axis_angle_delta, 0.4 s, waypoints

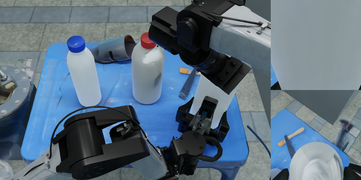R 288 -185 231, 41 -51 -76, -77 -63 0, 81. L 278 -181 77, 90 -45 -1, -45 -90 0, 87. Camera -123 4 722, 58 2 -81, 1 -100 -1

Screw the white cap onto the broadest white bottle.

right position: 0.3 0.0 0.6; rotation: 0.03 -0.17 0.98 7.9; gripper: 8.2
left position: 0.0 0.0 0.0; rotation: 0.87 -0.39 -0.31 0.1; gripper: 4.7
